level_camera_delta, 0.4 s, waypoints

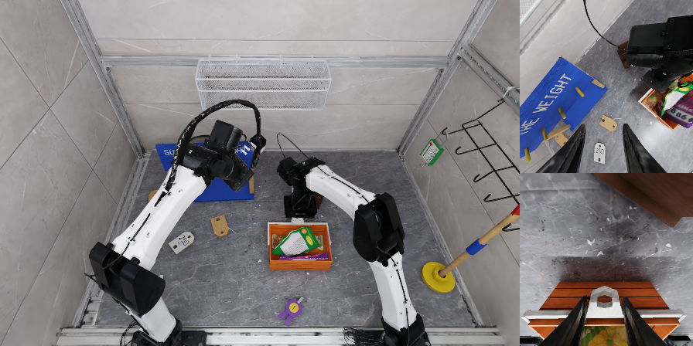R 134 822 484, 0 100 -5, 100 0 -1, 43. L -47 599 503, 28 79 54, 68 23 -69, 46. Camera 891, 1 77 64, 100 -1 0

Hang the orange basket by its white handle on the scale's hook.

R500494500507500500457 L500500500500500500499
